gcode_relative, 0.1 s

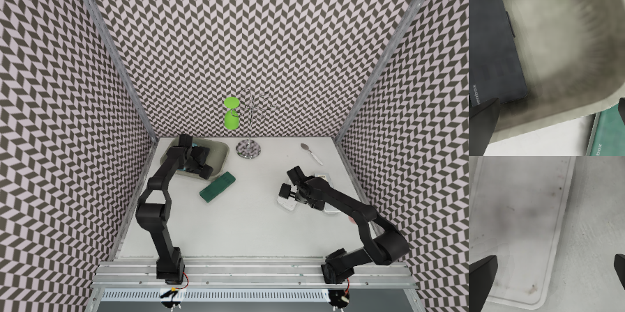R 292 -226 63, 32 -15 -94, -39 -92 1, 85. L 433 247 108, 38 -21 -90, -51 -86 -1, 86. Camera -124 69 877, 64 1 -77, 0 -100 -1

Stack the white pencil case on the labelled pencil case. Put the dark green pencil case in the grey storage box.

T1 G91 G1 X-6.9 Y17.8 Z-2.2 A-0.1 B-0.6 C-2.8 S86.0
T2 G91 G1 X-16.3 Y-15.0 Z1.0 A0.1 B0.4 C-2.0 S85.2
